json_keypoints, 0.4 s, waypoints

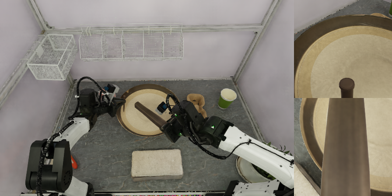R 246 -26 241, 47 51 -72, 74 -67 1, 31. L 408 166 212, 58 -75 -31, -77 -64 9, 9. Camera -115 37 877, 63 1 -78, -1 -100 -2
{"right": {"points": [188.7, -87.8, 327.1, 226.7, -9.1, 241.0, 264.3, -43.4, 241.3]}, "left": {"points": [337.8, 255.8, 249.6, 396.6, 156.7, 213.3, 418.9, 175.1, 210.7]}}

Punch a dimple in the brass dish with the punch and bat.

{"right": {"points": [107.0, -174.1, 280.6, 136.0, -99.2, 190.9, 153.6, -108.6, 190.9]}, "left": {"points": [234.1, 187.7, 318.2, 276.0, 109.0, 237.3, 292.8, 119.9, 237.8]}}
